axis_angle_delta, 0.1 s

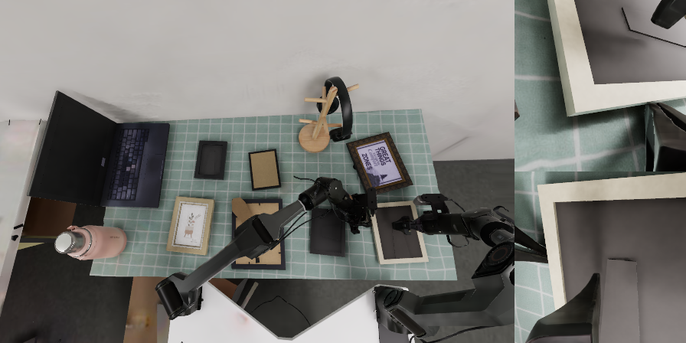R 221 -401 31, 3 33 -94, 9 -94 -32, 91. L 222 -280 12, -44 -67 -60, -88 19 43, 0. Camera 153 8 893, 27 10 -96, 4 -100 -9

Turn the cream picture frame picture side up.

right position: -0.7 1.6 0.8; rotation: 0.88 0.46 0.08 2.1; gripper: 8.6
left position: -0.7 0.0 -0.3; rotation: -0.71 -0.67 0.21 0.6
